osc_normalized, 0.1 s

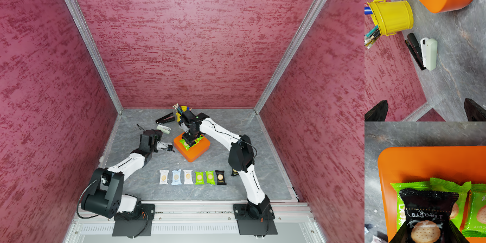R 378 17 104, 17 13 -98, 63 -77 1, 41. L 383 215 127, 82 -15 -55, -50 27 -82, 91. Camera -131 74 893, 64 -1 -77, -1 -100 1

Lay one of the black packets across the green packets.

[0.001, 0.000, -0.016, 0.000, 0.000, 0.000, 0.15, 0.000, 0.000, 0.000, 0.000, 0.000, 0.000, -1.00]
